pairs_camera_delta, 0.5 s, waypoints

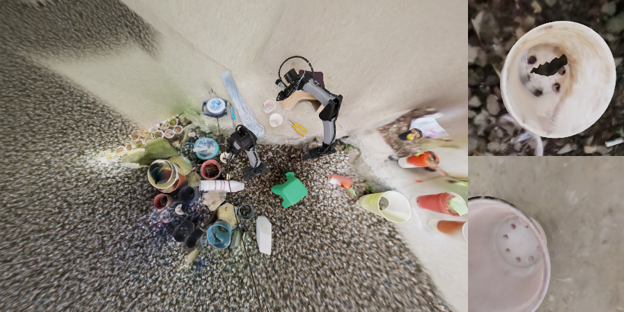R 349 -445 1062, -35 12 93, 74 -57 36, 29. L -32 -14 1216, -35 29 89, -83 -54 -15, 52. Camera 1327, 0 -23 -97

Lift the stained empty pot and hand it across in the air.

R: grip=+1 | L: position x=+4 y=+8 z=+5 rotation rx=-0.5 ry=+0.8 rz=-1.5 grip=-1
